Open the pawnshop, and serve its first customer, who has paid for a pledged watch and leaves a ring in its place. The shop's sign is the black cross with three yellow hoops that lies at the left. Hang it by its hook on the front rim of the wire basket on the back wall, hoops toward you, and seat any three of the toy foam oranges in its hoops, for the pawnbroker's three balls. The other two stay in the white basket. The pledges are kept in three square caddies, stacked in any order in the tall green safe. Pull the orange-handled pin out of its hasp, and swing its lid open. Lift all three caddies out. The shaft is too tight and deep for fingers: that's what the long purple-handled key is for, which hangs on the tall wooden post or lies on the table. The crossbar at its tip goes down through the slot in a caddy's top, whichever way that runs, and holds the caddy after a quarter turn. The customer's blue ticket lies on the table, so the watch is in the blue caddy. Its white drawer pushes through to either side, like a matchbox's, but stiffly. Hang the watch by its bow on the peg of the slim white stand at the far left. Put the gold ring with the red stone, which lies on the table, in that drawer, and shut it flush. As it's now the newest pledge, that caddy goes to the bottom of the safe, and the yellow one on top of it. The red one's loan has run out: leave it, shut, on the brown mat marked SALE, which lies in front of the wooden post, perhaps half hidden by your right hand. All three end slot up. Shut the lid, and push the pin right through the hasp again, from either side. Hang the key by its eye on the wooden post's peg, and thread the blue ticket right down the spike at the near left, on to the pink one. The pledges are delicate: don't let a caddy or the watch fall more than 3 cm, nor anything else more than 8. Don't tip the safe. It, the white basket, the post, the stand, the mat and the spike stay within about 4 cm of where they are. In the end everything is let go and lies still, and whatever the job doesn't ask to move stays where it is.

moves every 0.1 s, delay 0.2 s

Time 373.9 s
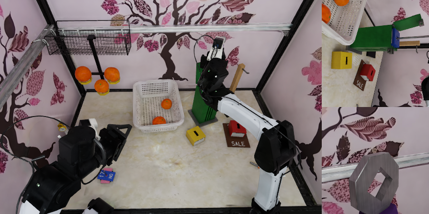C549 R559607424541480589591499458024 L471623335547542578538411525061

R501537497503502503490
R501539498503502502490
R500543499502502502490
R499547501
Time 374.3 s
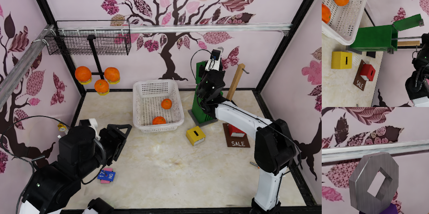C549 R560617423541479589591500458024 L471623335547542578538411525061

R498552503
R497554504
R498542503
R499537502
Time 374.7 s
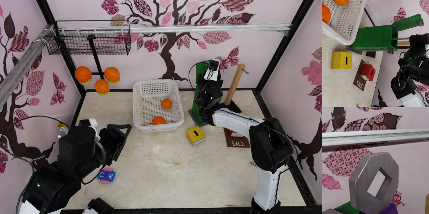C549 R560629423542479588591501458024 L471623335547542578538411525061

R499531501
R499529501
R498531502
R498531502
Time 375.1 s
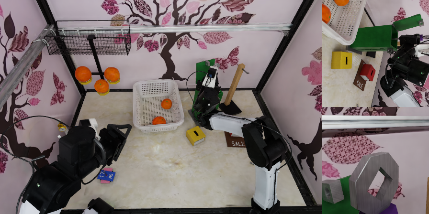C549 R560635423542478588590503457024 L471623335547542578538411525061

R498529502
R498527502
R498526502497501500490
R498526502497501499490
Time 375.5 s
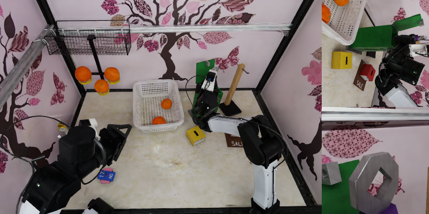C549 R560640423542478588590503457024 L471623335547542578538411525061

R498527502
R498527502497501499490
R498525502497501499490
R498521502
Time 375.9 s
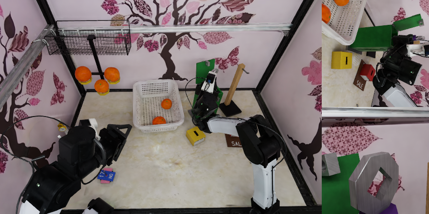C549 R560642423542478588590503457024 L471623335547542578538411525061

R498519502
R498519502497501499490
R498519502497501499490
R498517502
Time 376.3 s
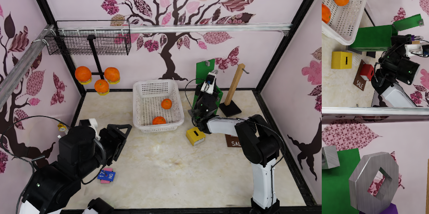C549 R560643423543478588590503457024 L471623335547542578538411525061

R499512501
R501506500
R501506500
R500506501
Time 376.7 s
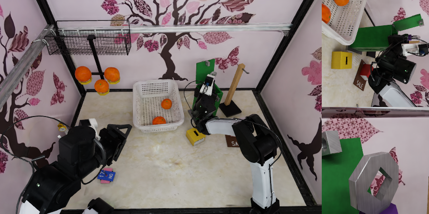C549 R559646423543478588590502457024 L471623335547542578538411525061

R500507501
R500506501
R500506501
R500505501
R500505501
R500504501
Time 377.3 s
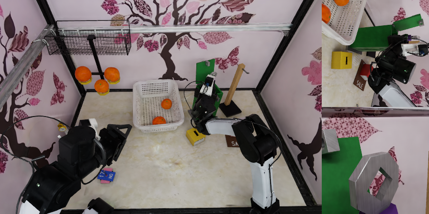C549 R559646423543479588590502456024 L471623335547542578538411525061

R500503501
R500502501
hold
hold
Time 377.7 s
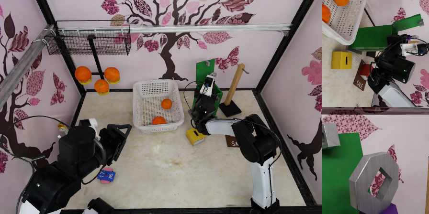C549 R559647423543480588590501456024 L471623335547542578538411525061

hold
R499500501500494500490
R499500502501488500490
R497500502501481500490
R497500502500476500490
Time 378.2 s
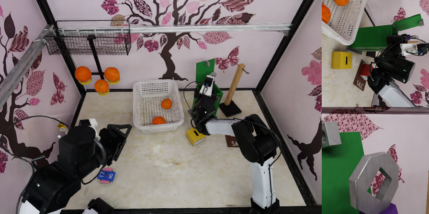C549 R558647423540479589592501460024 L471623335547542578538411525061

R499500503499474500490
R500500503499472500490
R500500503499472500490
R499500502499471499490
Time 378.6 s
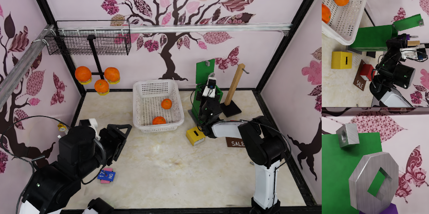C549 R557647423518478596598502482024 L471623335547542578538411525061

R497500501499471499490
R496500500499470499490
R496500500499470499490
R495500498499470498490
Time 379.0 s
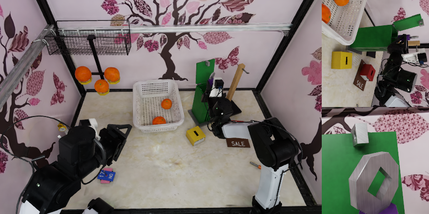C549 R558647424492478597600502509024 L471623335547542578538411525061

R495500497499470498490
R494500495499470498490
R495500495499470498490
R494500495499470498490
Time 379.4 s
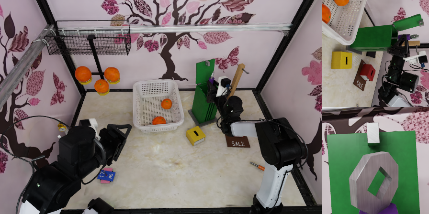C549 R559647424466478591593502536024 L471623335547542578538411525061

R493500497499470498490
R493500497499470498490
R494500496499470499490
R495500495499470499490
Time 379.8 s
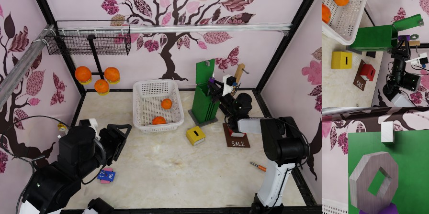C549 R558647424442478579580502560024 L471623335547542578538411525061

R496500494499470499490
R496500494499470499490
R498500496499473499490
R501501498499477499490
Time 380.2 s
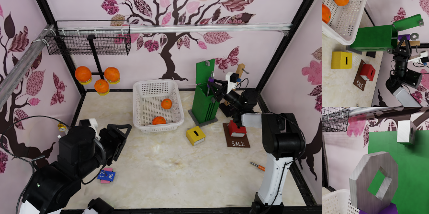C549 R557647424422479559560501580024 L471623335547542578538411525061

R502502498499485499490
R503502498499492499490
R503502498499496500490
R503501500
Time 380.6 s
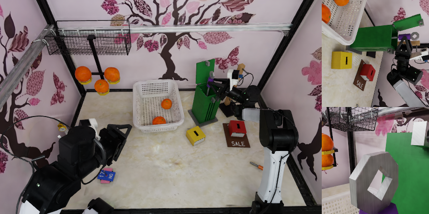C549 R557647423413479544545501589024 L471623335547542578538411525061

R504501502
R504501503
R504501503
R504501503
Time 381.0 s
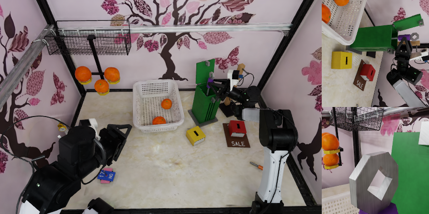C549 R557647423412479542543501590024 L471623335547542578538411525061

R504501503
R503501502
R501501502
hold
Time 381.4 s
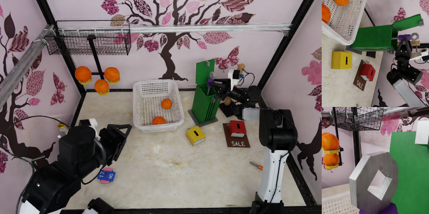C549 R558647423412479542543501590024 L471623335547542578538411525061

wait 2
R500497500
R500494499501501500490
R500490497
R500487496503501500490
R500482495504501500490
R500478493505501500490
R500478493505501500490
R500478493505501500490
R500478493505501500490
R500478493505501500490
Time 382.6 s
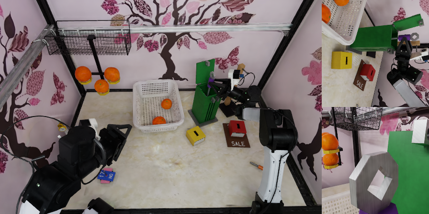C549 R558647423412479542543502590024 L471623335547542578538411525061

R500479493505501500490
R500483494505501500490
R500486495504500500490
R499493497
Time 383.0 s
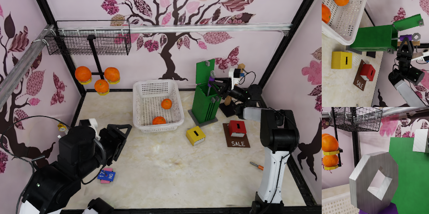C549 R558644423412479542543500590024 L471623335547542578538411525061

hold
R500506502
R500506502
R500506502
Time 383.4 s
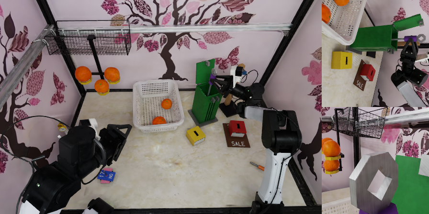C549 R558640421412477542543497590024 L471623335547542578538411525061

R499506502
R500506502
R500506502
R500506502
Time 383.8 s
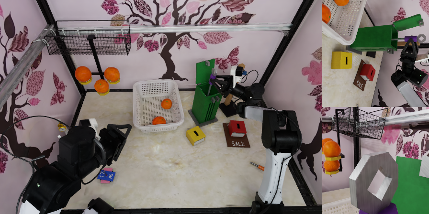C549 R558640421412477541543497590024 L471623335547542578538411525061

R500506502
R500506502
R500504501
hold
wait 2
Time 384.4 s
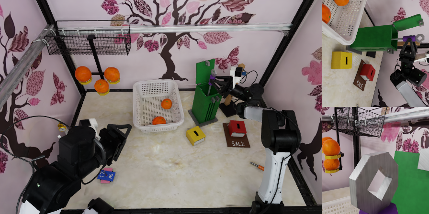C549 R558642422412478542543498590024 L471623335547542578538411525061

R500487501
R500473502498500500490
R500451503497500500490
R501428502498500501490
R501408498
R501423494
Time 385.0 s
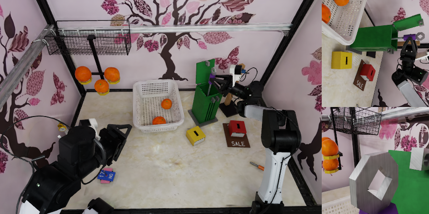C549 R558638425412480543543504590024 L471623335547542578538411525061

R501427494500501500490
R501432497497501501490
R501423499496501501490
R498426489499509501490
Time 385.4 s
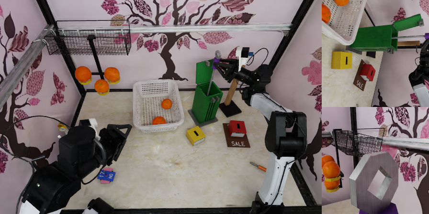C549 R558616425412479543543502590024 L471623335547542578538411525061

R494438481501516500490
R491461472500523500490
R487474468502526499490
R487486467502528499490
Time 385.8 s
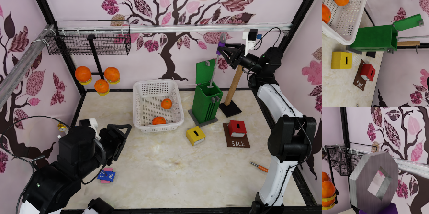C549 R558598422418478553553504585024 L471623335547542578538411525061

R492490470502531498490
R496492471502532498490
R498490470503533498490
R500488469504533498490
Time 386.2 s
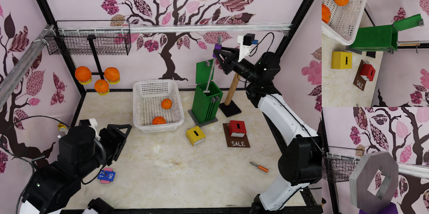C549 R552598412434480572573506569024 L471623335547542578538411525061

R501487468504533498490
R504489468504534498490
R506493468504534499490
R509505472504534500490
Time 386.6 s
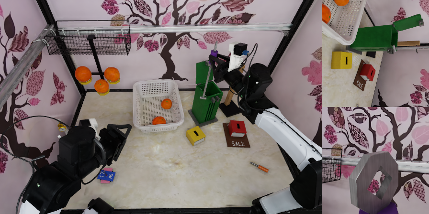C549 R546598402455481587589504546024 L471623335547542578538411525061

R511514475505534500490
R514520479506532501490
R515519480508530502490
R516508483509525504490
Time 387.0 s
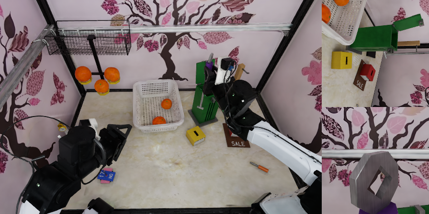C549 R543609395481484597598501519024 L471623335547542578538411525061

R513510485508524504490
R510515484507523504490
R507515484507520504490
R505520484506520503490
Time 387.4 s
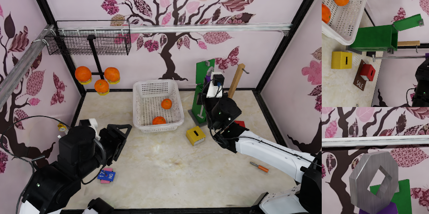C549 R545619391505482598600501495024 L471623335547542578538411525061

R506521483506520504490
R505517483506518504490
R505517486504513504490
R505513489504509504490
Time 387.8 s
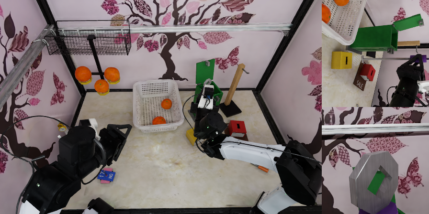C549 R544632388523481595597500476024 L471623335547542578538411525061

R504511492503505504490
R500507494503502503490
R498507496
R498505497502499501490
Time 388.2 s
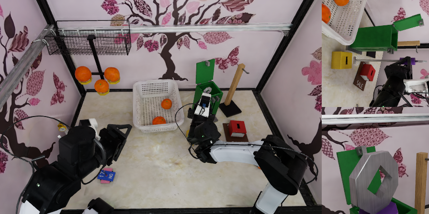C549 R545638387533481592594503467024 L471623335547542578538411525061

R497506498
R496506499
R496505499
R496505500500497499490
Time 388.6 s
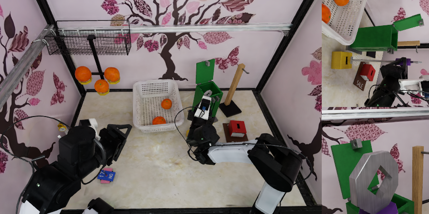C549 R546641386535481592594504465024 L471623335547542578538411525061

R497505500
R497504501
R496502501
R495501500
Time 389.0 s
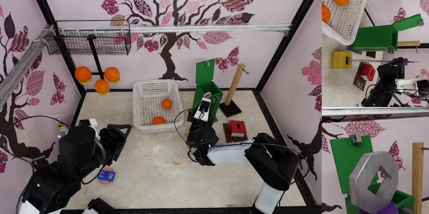C549 R546644386535482592594504466024 L471623335547542578538411525061

R495498500501497500490
R495498500501497500490
R496498500
R495498500
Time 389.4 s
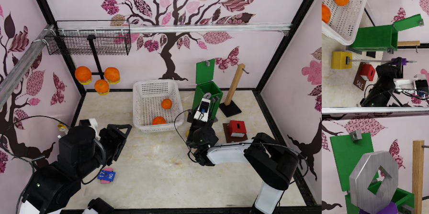C549 R546644386534482592594504466024 L471623335547542578538411525061

R496498500
R496498500
R497498500
R498498500
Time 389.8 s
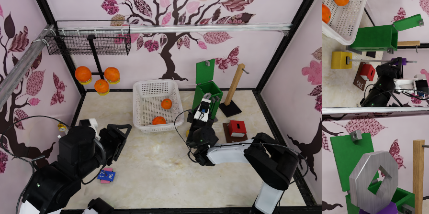C549 R546644387534482592594505466024 L471623335547542578538411525061

R499498500
hold
hold
hold
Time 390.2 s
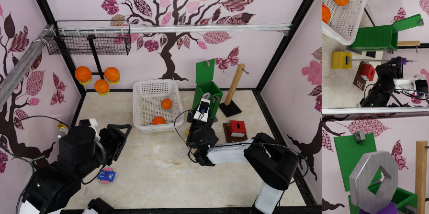C549 R545644387532482593595504468024 L471623335547542578538411525061

R501498499
R501498499
R501498499
R501498499
R501498499
R500503501500501499490
R498506502499500498490
R498508502
R497510503498500498490
R496513503498500497490
R496516504497500496490
R495518505497500496490
R495518505497500496490
R495514504497500497490
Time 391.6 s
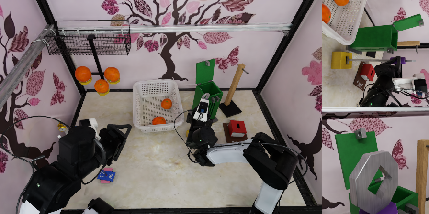C549 R545646387532482593595502468024 L471623335547542578538411525061

R496512503498500498490
R497510503
R497510503
R497509503
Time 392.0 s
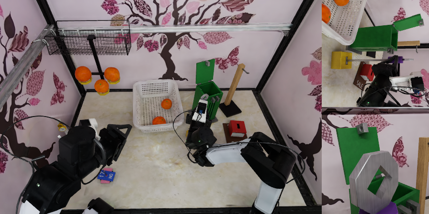C549 R544647387532483593595500468024 L471623335547542578538411525061

R497509503
R498507502
R499503501
hold
hold
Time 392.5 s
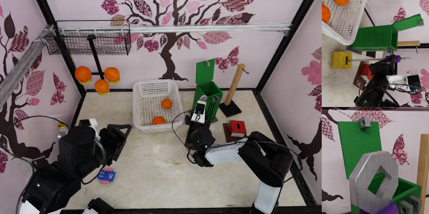C549 R543650388531484594595498468024 L471623335547542578538411525061

hold
R498499499502495501490
R497499498503489501490
R496499494504482502490
R497498491505477503490
R497499493504474503490
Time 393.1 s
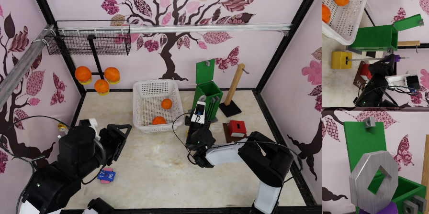C549 R542650387524482595597498476024 L471623335547542578538411525061

R495500495503472502490
R493500497501471501490
R492501497500470500490
R492500497499469499490
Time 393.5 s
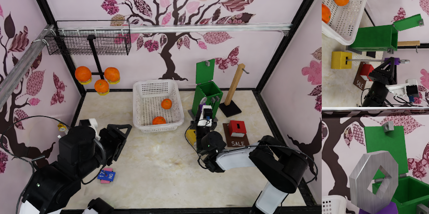C549 R543650386500478598600502500024 L471623335547542578538411525061

R491500496499469499490
R491500495499469499490
R490500493500469499490
R491499492500469499490
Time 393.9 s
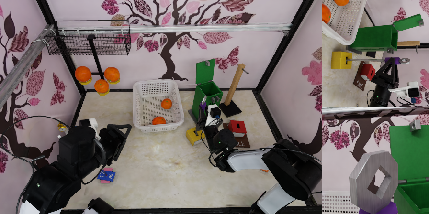C549 R544650387474478594596502527024 L471623335547542578538411525061

R491499491500469499490
R492499490500469499490
R492499489500469499490
R493499489500469499490
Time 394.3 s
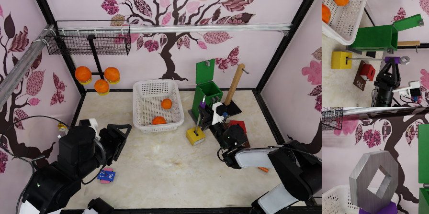C549 R543650387449478583585502552024 L471623335547542578538411525061

R492498490500469499490
R492499492500469499490
R492499492500470499490
R491499493499470498490
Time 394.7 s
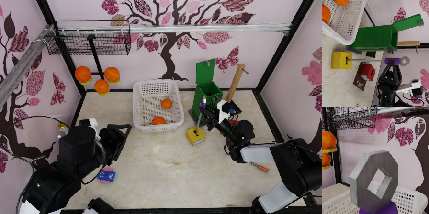C549 R543650386428478566567502574024 L471623335547542578538411525061

R490500493498470497490
R492500496498474497490
R494499498498477498490
R496499498498485498490
